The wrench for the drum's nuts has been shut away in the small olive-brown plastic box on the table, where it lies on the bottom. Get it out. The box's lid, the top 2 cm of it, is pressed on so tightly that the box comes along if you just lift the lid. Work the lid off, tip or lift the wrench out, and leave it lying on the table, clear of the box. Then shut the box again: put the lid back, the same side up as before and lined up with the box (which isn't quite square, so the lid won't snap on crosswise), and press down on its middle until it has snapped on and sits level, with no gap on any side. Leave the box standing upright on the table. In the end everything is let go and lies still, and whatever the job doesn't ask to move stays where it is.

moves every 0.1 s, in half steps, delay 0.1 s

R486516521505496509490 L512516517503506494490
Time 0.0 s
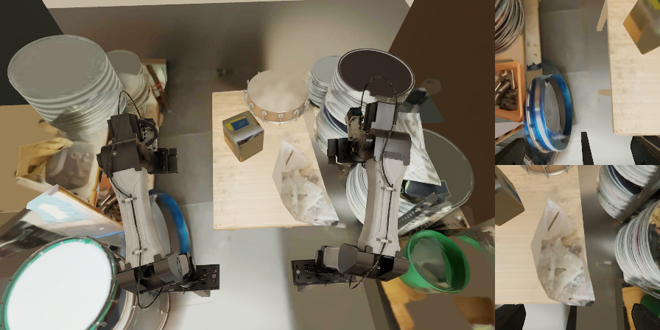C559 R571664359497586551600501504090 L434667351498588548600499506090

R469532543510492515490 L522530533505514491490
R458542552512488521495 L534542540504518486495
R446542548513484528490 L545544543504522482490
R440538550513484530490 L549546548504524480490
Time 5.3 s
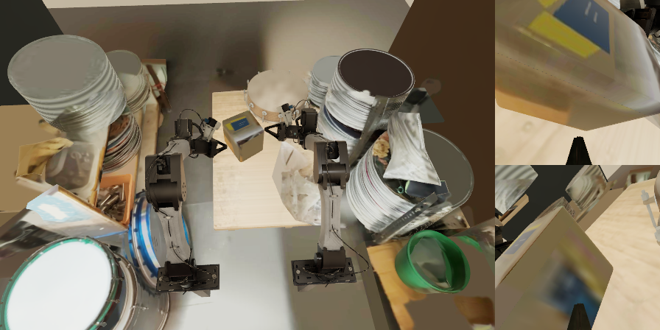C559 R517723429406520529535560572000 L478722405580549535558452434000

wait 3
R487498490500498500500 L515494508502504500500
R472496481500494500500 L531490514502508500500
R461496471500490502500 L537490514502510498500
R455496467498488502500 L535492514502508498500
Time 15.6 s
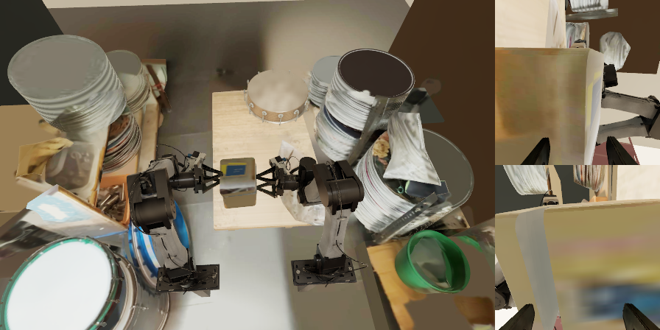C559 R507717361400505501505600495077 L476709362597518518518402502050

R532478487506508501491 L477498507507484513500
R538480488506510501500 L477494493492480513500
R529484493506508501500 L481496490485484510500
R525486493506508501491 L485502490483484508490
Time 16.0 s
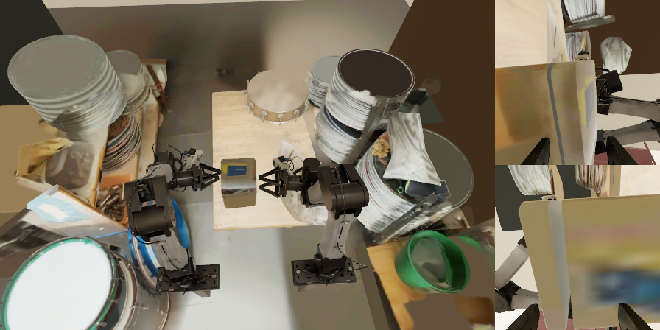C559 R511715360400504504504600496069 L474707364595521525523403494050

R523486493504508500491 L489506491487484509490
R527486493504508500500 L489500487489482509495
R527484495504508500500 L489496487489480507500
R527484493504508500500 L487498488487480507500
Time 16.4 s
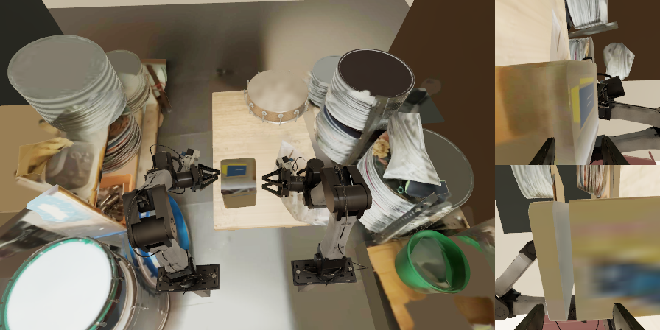C559 R513714360400504507504600497060 L473706363592523531526404493041

R527486493502508500500 L487502488485480504500
R521490492502506500500 L489506493485484504500
R515492492 L489508495487488505500
R511494491 L490512499489490505500
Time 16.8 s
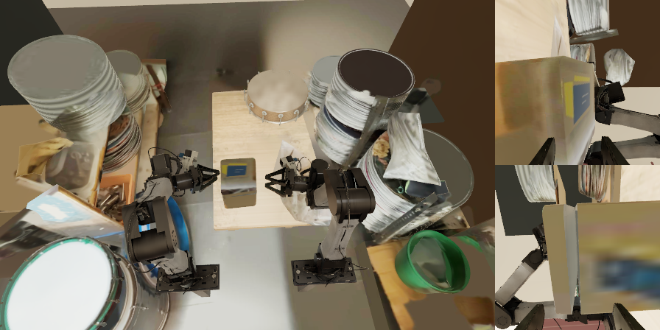C559 R515713360401504510504600497060 L473705362590525535527404498041

R509494493 L490510499493492505500
R509494493 L490510497496492504500
R509494493 L490508497496494504500
R509494493 L490508497496494504500
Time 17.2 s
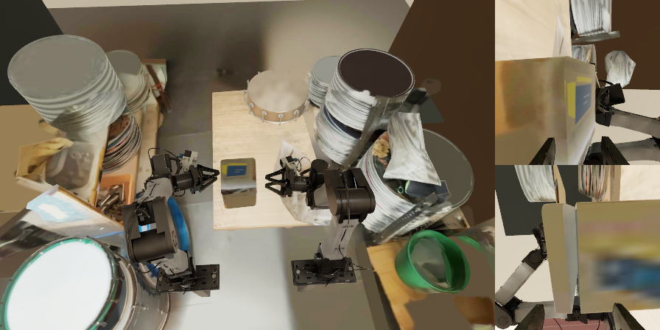C559 R515713360401504510504600497060 L473705362590525535527404500041

R509494493 L490508497498494504500
R511494493 L490506499499494506500
R509494495 L490506499500494504500
R504498496 L490506501500494504500
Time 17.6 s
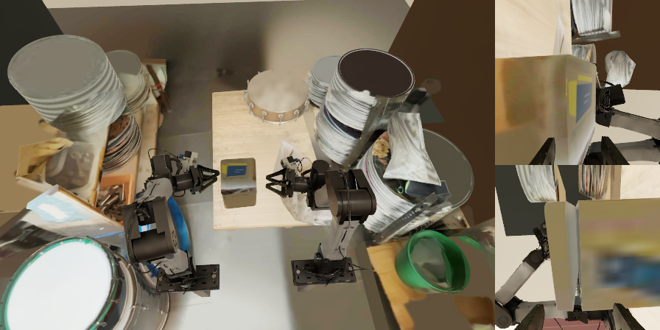C559 R516712360401504511504600498060 L473705362590525535527404501041

R502500496 L490506499499494506500
L490506499498494504500
L490506499500494504500
L490506499500494504500
L490506499498494504500
L490506499498494504500
L490506499500494504500
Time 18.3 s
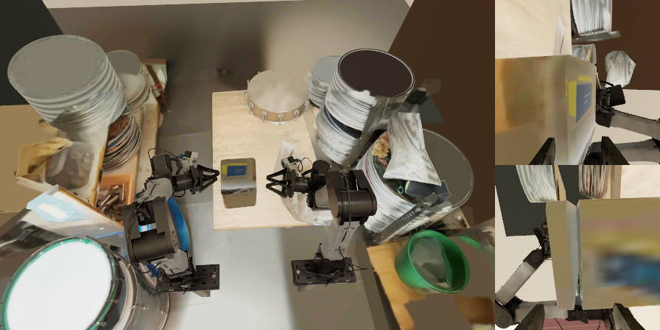C559 R516712359401504511504600497060 L473705362590525535527404500041

L490506499500494504500
L490506499498494504500
L490506499498494504500
R497486510500500500488 L490506499498494504500
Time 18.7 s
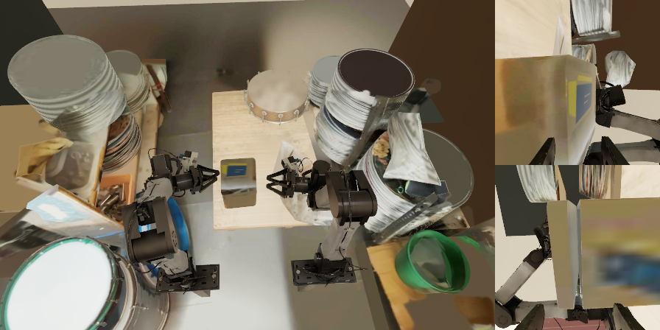C559 R517712359401504511504600498060 L473705362590525535527404500041

R494472519500498500488 L490506499500494504500
R481466522502494500486 L490506499498494504500
R469462523508490501491 L492506499498494504500
R462470518508486501500 L494506497498496504500
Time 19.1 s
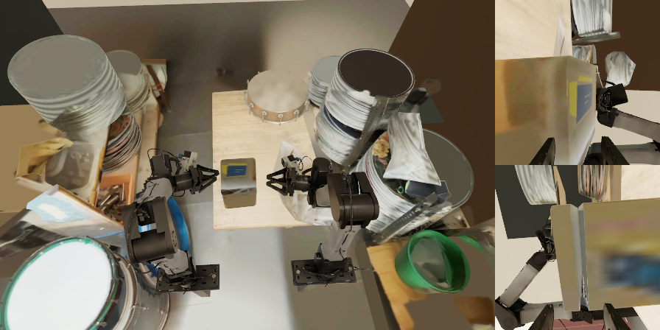C559 R516709361401504510504600495040 L472705362590526536527404501041

R458476511504484500500 L494506497500496504500
R462482512504486500500 L494506497500496504500
R467484510508488501500 L494506497500496504500
R469486511506490501500 L494506497500496504500
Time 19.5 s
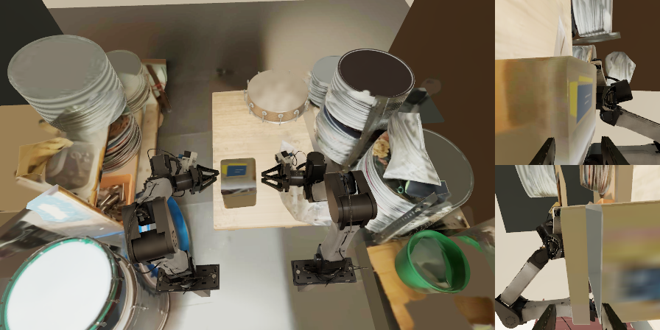C559 R511707362400504503504600496040 L472705362590526536527404501041

R471490511504490500500 L494506497500496504500
R473494511502492500500 L494506497500496504500
R475494511502492500500 L494504499
R475496509502492500500 L496504502
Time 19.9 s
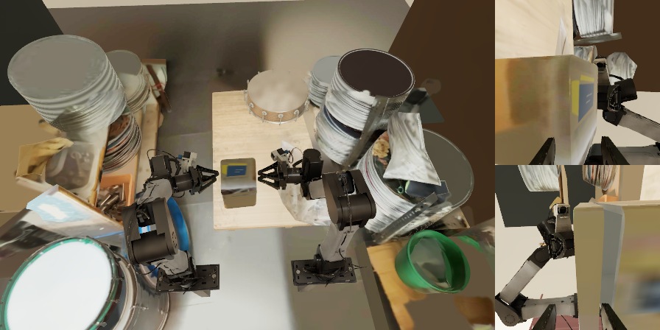C559 R508705362400504500504600497040 L472706362589527537528404501041

R473496511502492500500
R477498509500494500476
R481500510500494500476
R485504510498496500489
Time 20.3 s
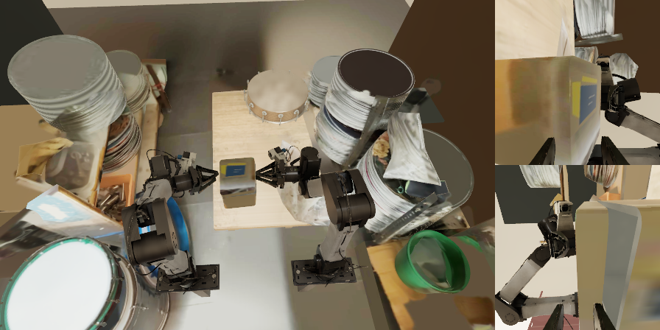C559 R506704362400504498504600498017 L472706362589527537529404501041

R487504511
R487504511
R487504511
R487504511500496500483
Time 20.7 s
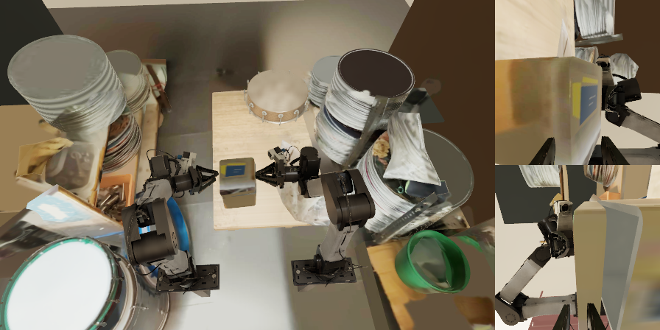C559 R506704362400504498504600498016 L472706362589527537529404501041

R487502511500498500483
R487502511
R487502509
R487502509
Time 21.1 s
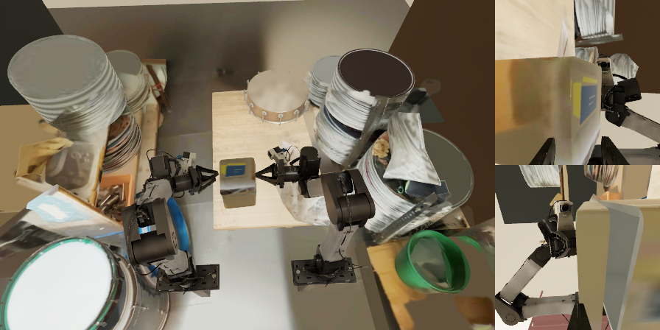C559 R506704362400504498504600498000 L472706362589527537529404501041

R487502509
R487502509
R487502511
R489502511
R493502507
R495502507
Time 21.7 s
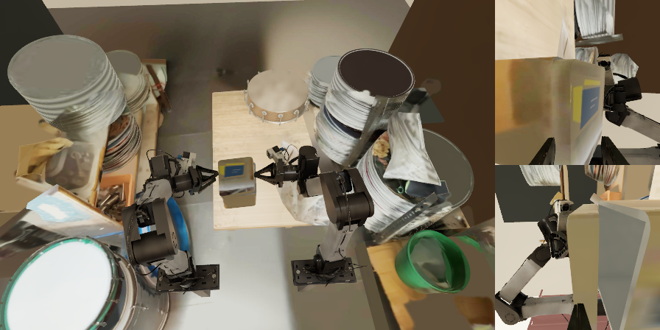C559 R505704362400504497504600499000 L472706362589527537529404501041

R495502507
R495502507
R495502507
R495502507
R495502506
R498502504
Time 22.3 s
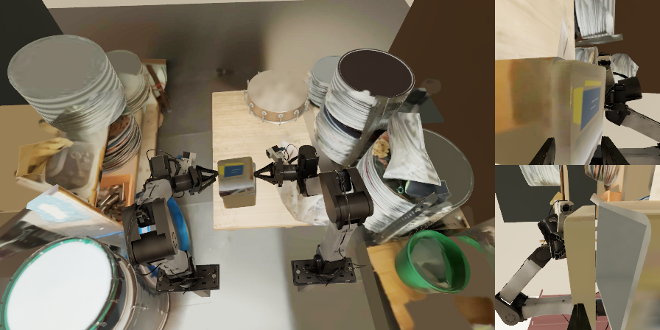C559 R505704363400504496504600498000 L472706362589527537529404501041

hold
hold
hold
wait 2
R498510502 L501508494500500500507
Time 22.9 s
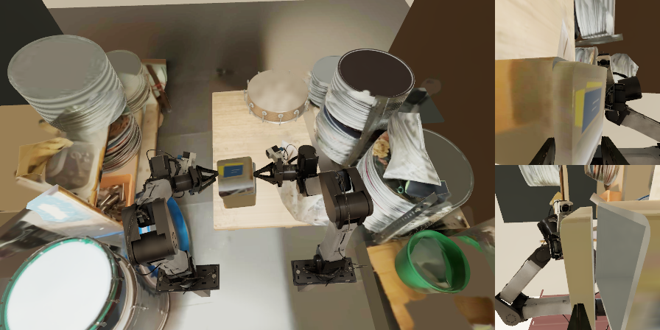C559 R505704363400504496504600498000 L472706362589527537529404501041

R498520502500498500500 L499518490500498500507
R496526500 L503522490500500500506
R496524498 L505518494
R496516496 L506512501
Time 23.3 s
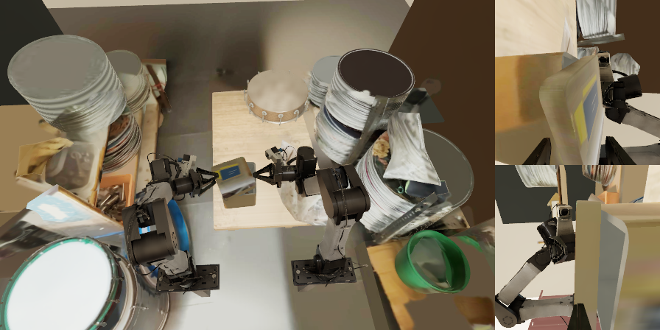C559 R504708364400504496504600498000 L472709361588527538529404500049

R494514495 L512510501498504500500
R493514495498496500500 L518510502496508500500
R493512495 L518510502494508499500
R491508495498496500500 L520508504496508500500
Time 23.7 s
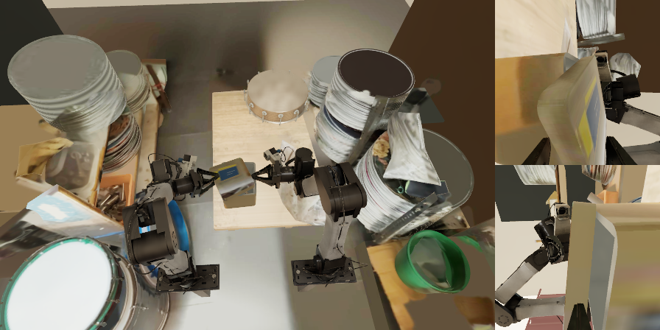C559 R503710363400504495504600498000 L473710360589527537529404502049

R491504495500494500500 L519500508500508500500
R492502497 L515498510502508500500
R496500498 L509498511
R500502496 L505496511
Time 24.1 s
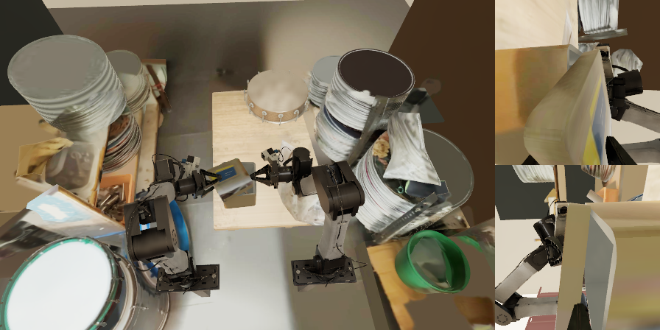C559 R501710363400504493504600499000 L474711360590528534528404503049

R501504494 L505492511504504500500
R501504494 L505490513506504501500
R500504496 L505490513506504501500
R502504496 L505490513504504500500
R502502496 L505490513504504500500
R502502496 L505490513506504501500
R502502496 L505490513504504500500
R502502496 L505492511
R502502496 L505492513504504500500
R502502496 L505492511504504500500
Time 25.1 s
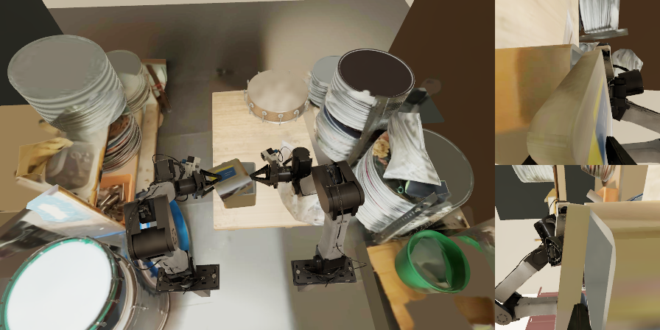C559 R501710363400504493504600498000 L474711360590528534528404503049

R502500496 L505490511504504500500
R502500496 L505492511504504500500
R502500496 L505492513506504501500
R500500496 L505490513506504501500
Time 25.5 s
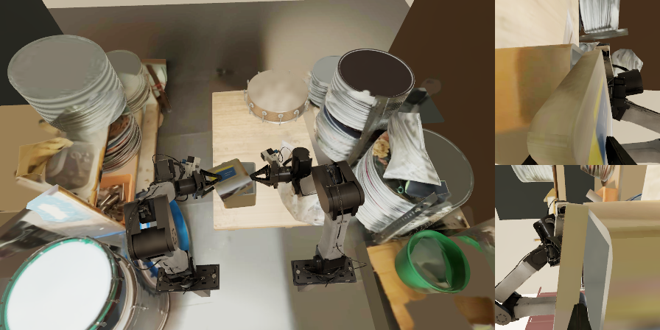C559 R501710363400504493504600498000 L474711360590528534528404503049

R500498496 L503484510502502500495
R502500496500500500500 L499478508500500500495
R504500496 L495470507500500500487
R508500497500502500500 L493460509504498500489
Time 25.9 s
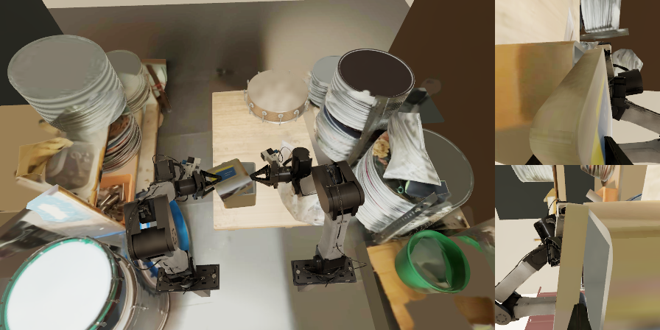C559 R501710363400504493504600498000 L474711359590528533527404507040

R510498497498504500500 L493454511510498503485
R514498498 L488448513512498503489
R515500496498504500500 L490454513512498503481
R519498494498506500500 L492464513509498505484
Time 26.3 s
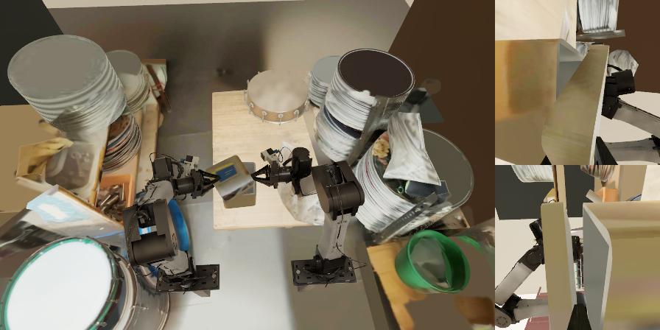C559 R502711363400504494505600498000 L474705359591525534525403505023

R517498494 L493474511507498507476
R515496494 L493482511503498508480
R511496493 L494470513505498509481
R511496493 L494458515509498509481
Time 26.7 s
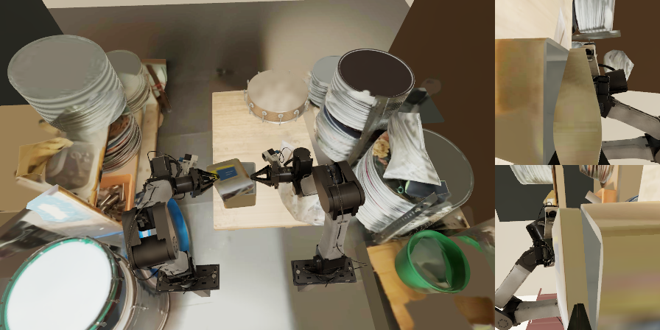C559 R502711364400504494505600497000 L473704358590527534526404509020

R511496493 L494452515513500508482
R511496493 L496450514514500504490
R511496493 L499454512512500503490
R511494495 L499454512512500501490
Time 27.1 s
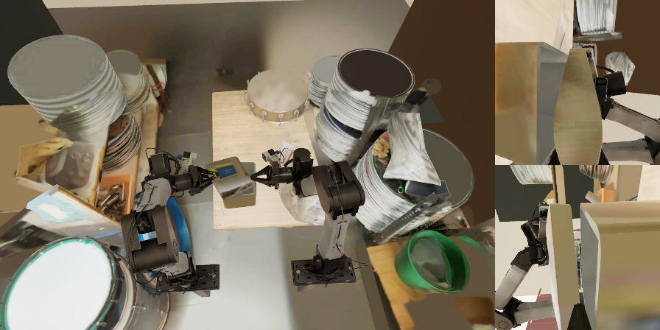C559 R503711363400505495505600497000 L473701359589529535528404508020

R506490497 L499452512510502501490
R504490498 L499454510508502501490
R502494498 L499452510510502501490
R502496498 L499458510514502502490
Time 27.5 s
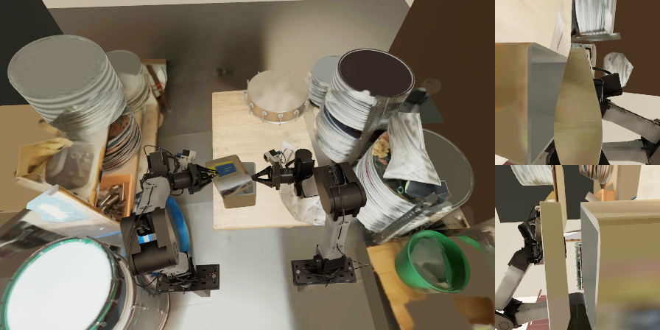C559 R503711363400504495505600497000 L473698359589529535527404509020

R502496498 L499462510514502502490
R502496498 L499466510512502501490
R502496498 L499468510512502501490
R500496500 L499470508512502501490
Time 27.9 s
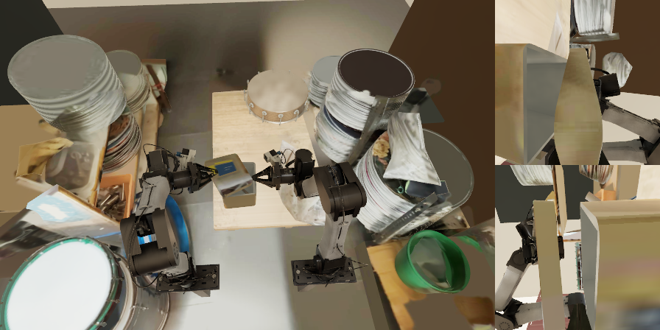C559 R503711363400504496505600497000 L473697359589529535528404508020

R500496500 L499470508512502501490
L499470508512502501490
L499470508512502501490
L499470508512502501490
L499470508512502501490
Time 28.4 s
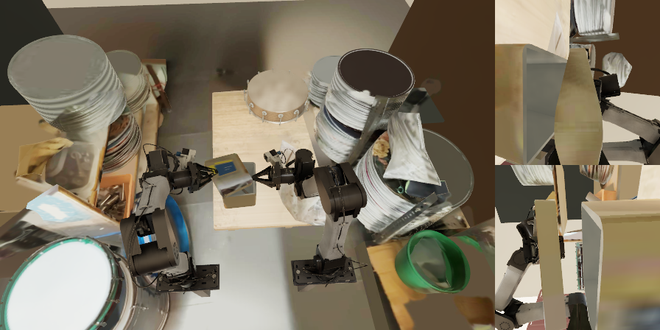C559 R504710363400504496504600497000 L473696360589529535528404508020

L499474506510502501490
L502484502508502501490
L502492502
L502496500
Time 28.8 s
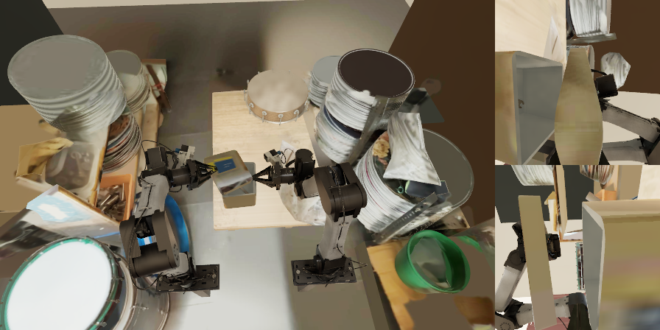C559 R504710363400504496504600497000 L473694360589528536529404504019

L502496500
L502496500
L502496500
L502496500
L502496500
L502496500
L502496500
hold
R503492492516504498514 L505496525500504498490
R508484487531508495507 L508494549500508498490
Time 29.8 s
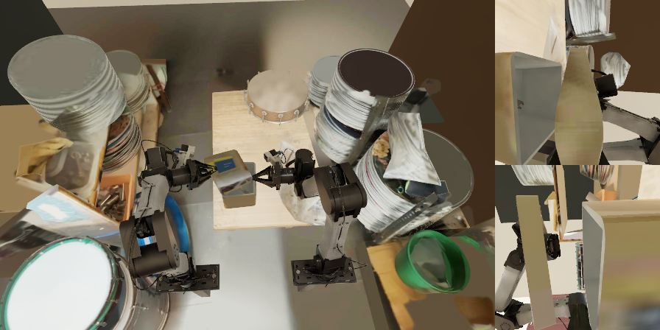C559 R504710362400505496505600497003 L472693361589528536529404502019

R510478483547510491505 L508498569496508498490
R510478485558512488500 L512512572490510499490
R508482487564510485506 L514516570490510499490
R508484487564508483500 L514516570490508499490
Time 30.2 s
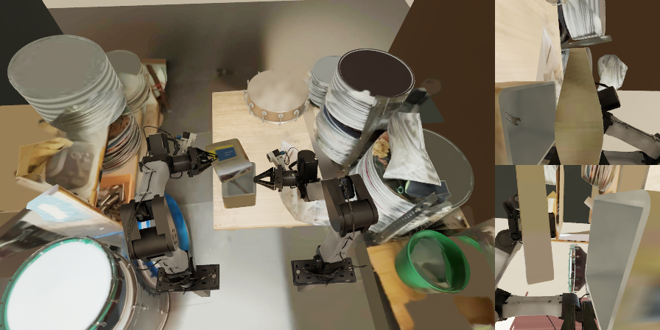C559 R505706358401510503511598515010 L473689373591527533529404498019

R501486488565504481506 L514518570490508499490
R498488486565500479500 L514518570490508499490
R492492485563494479506 L514520572488508499490
R486490484565488477500 L516522570490506499490
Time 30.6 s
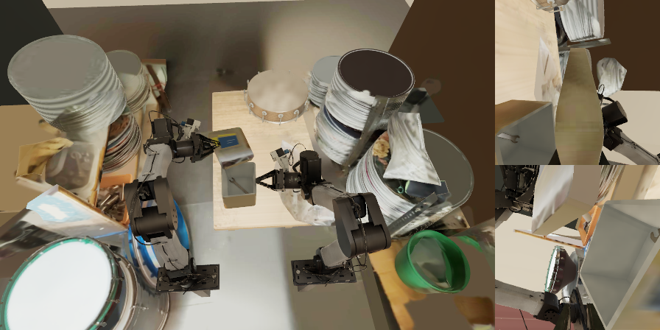C559 R507703354402519509521590538017 L475688385592527529529404497019

R479488488565484477506 L516522572492506501490
R476476495569480480500 L516522572490506501490
R472472499569478480506 L514524574488506501490
R472474497565476481500 L514530574488506501490
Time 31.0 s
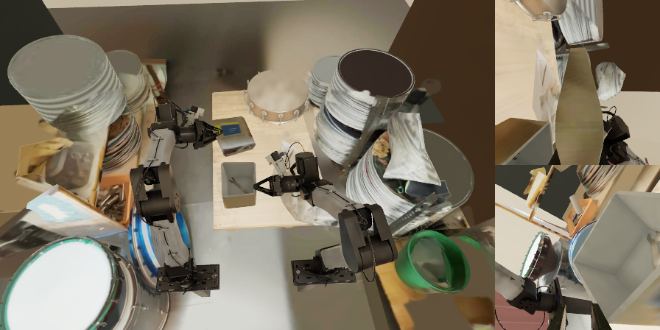C559 R505704350405530506528576559025 L477686398593527526529404496019

R477478503550480488500 L510534550490504501490
R477480503548478487500 L509536523492502501490
R476482499548476485500 L507534507490500501490
R470484495552470484506 L507532505490500501490
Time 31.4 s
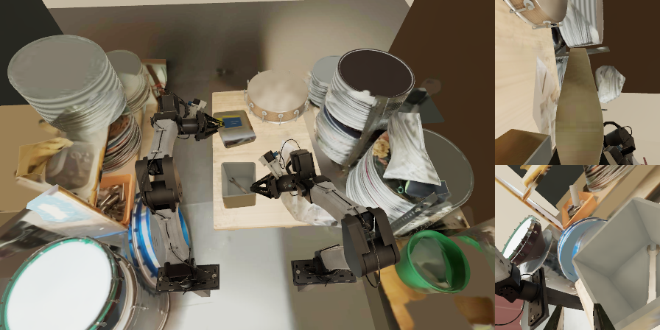C559 R502703348407538503527561575027 L477686403593527525529404495019

R470484497554468484506 L507534505490500501490
R472488501554466484500 L508534503490500501490
R472494503554464484500 L508534503488500501490
R471504507550462484500 L506534503488500501490
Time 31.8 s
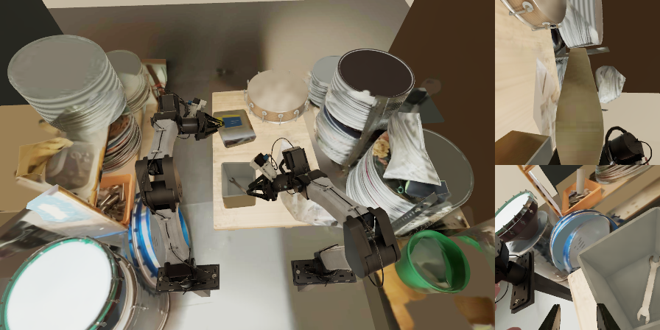C559 R499702346412547498518537591032 L477686404593527525529405494019

R471512507548462481500 L506534501488500501490
R471514507544462483500 L508534501488500501490
R473512507542464487500 L508534501488500501490
R477512509535468490500 L508534501488500501490
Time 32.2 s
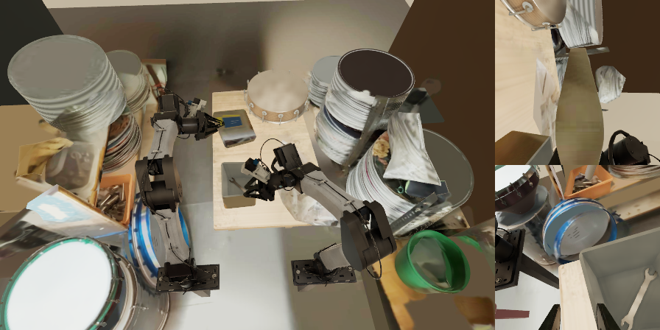C559 R496704346417556494505518598032 L477686404593527525529405494019

R477512507529470491500 L506534501488500501490
R477512507527470491500 L506536503488500501490
R475512505527468491500 L506534503488500501490
R479508506519476494500 L504534502488500501490
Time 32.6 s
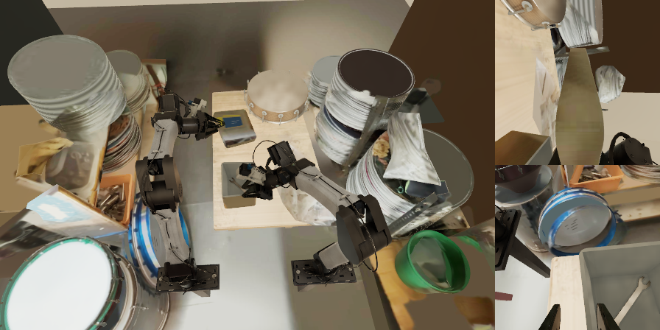C559 R495706346421561491494507600032 L478686403593527525529405494019

R481506506512484497500 L504534502488500501490
R485502504506490499500 L504534502488500501490
R486500502502492500500 L504534502488500501490
R486500502502492500500 L504534502488500501490
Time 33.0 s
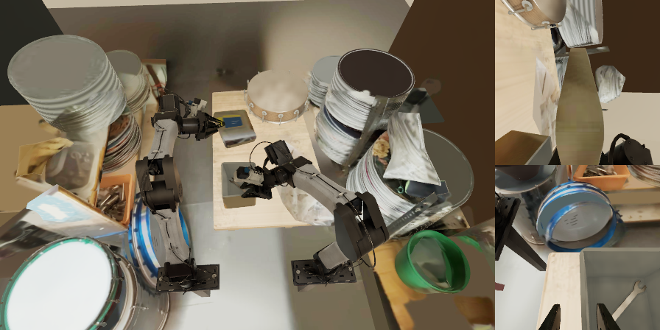C559 R495706346422562491490502600032 L478687403593527524529404495019

R486500502500492500500 L504528504492500501490
R486500502500494500500 L502520502494500501490
R484498502498494500500 L502518502
R484498502498494500500 L502518502
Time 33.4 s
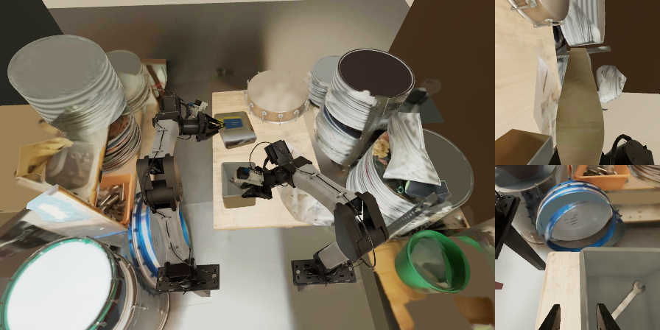C559 R495706346423563491490501599032 L478688403593527524529404497019

R484498502498494502500 L502518502
R486500502498494502500 L502518502
R486500502498494500500 L502518502
R486500502498494502500 L502518502
R486500502498494502500 L502518502
R486500502498494502500 L502516502
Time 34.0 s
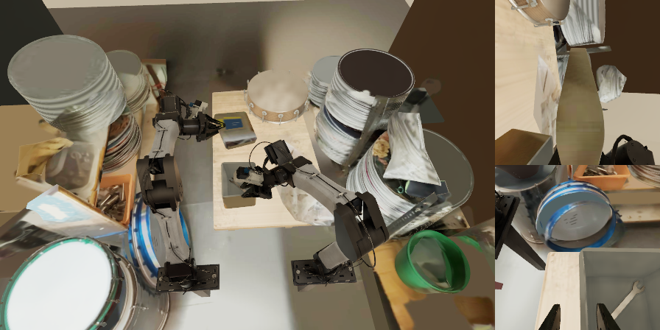C559 R495706346423563492490501599032 L478689403593528523529404498020

R486500502498494502500 L500512502
R486500502498494502500 L500506502
R486500498498494502500 L500506502
R490496497 L500506502
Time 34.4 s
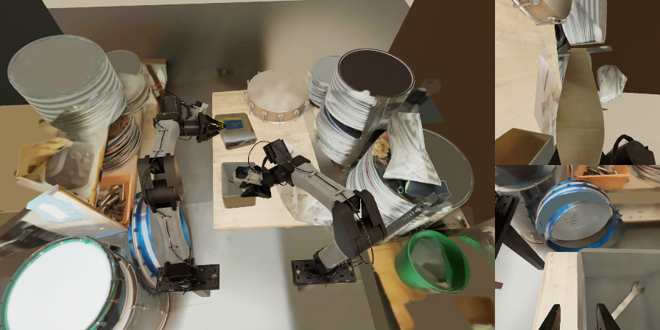C559 R494707347423563491489501599032 L478690403593528523529404499020

R494496497 L500506502
R496496498 L500506502
R496496498 L500506502
R496496498 L500506502
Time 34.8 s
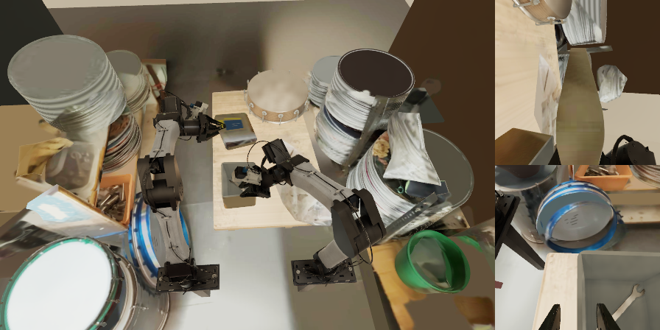C559 R493707347423563490488501599032 L478690403593528523529404499020

R496496498 L500506502
R496496498 L500504502
R496498498
R496498498
